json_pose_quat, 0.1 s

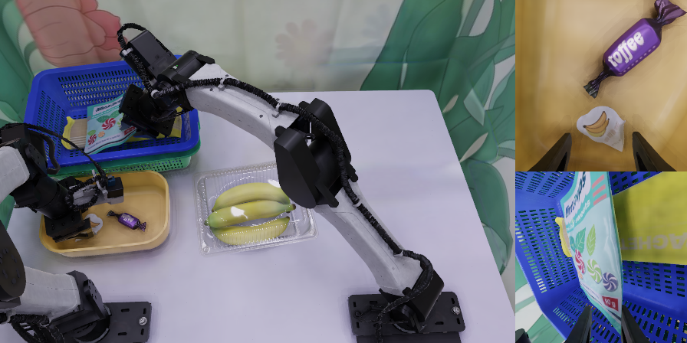R 358 234 115, 8 65 -75, -13 -74 -66, 26. L 194 327 29, 5 -14 -99, -94 -34 0, 58. Camera -128 -9 768, 50 -2 -87, -3 -100 0
{"right": {"position": [0.358, 0.234, 0.115], "rotation": [0.351, -0.934, 0.073, -0.015], "gripper": 0.026}, "left": {"position": [0.194, 0.327, 0.029], "rotation": [0.041, 0.816, -0.573, 0.060], "gripper": 0.058}}

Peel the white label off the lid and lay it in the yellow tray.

{"right": {"position": [0.360, 0.233, 0.113], "rotation": [0.346, -0.935, 0.074, -0.023]}}
